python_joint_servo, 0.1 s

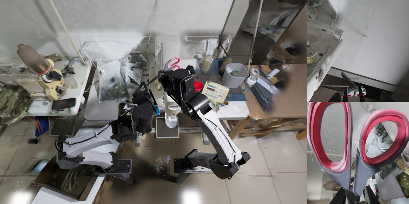R joints 36 67 94 -44 12 76, 295 -60 454, 88 38 -28, -13 -37 -92, 27. L joints -75 66 75 -14 -73 -115, 229 14 445, 100 -2 -1, 2 35 94, 53. Camera -192 -28 985, 54 1 -84, -1 -100 -3
right.servo_j([0.620, 1.165, 1.649, -0.760, 0.206, 1.326])
right.gripper.move(0.027)
left.servo_j([-1.308, 1.147, 1.312, -0.238, -1.279, -2.013])
left.gripper.move(0.053)

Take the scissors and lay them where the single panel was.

right.servo_j([0.653, 1.178, 1.644, -0.641, 0.252, 1.344])
right.gripper.move(0.000)
left.servo_j([-1.290, 1.165, 1.334, -0.207, -1.266, -1.990])
left.gripper.move(0.054)
